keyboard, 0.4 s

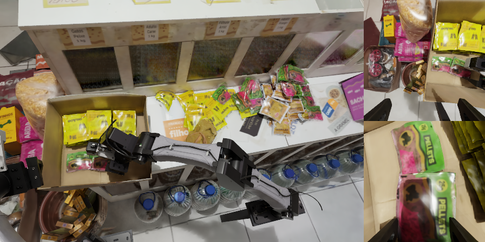R -170 794 229, -56 83 3, 8 2 100, 66. L -333 558 133, -14 83 54, 96 -1 26, 90. Camera 815, 10 89 45, 99 -11 0

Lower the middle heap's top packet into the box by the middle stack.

R> w1 x4
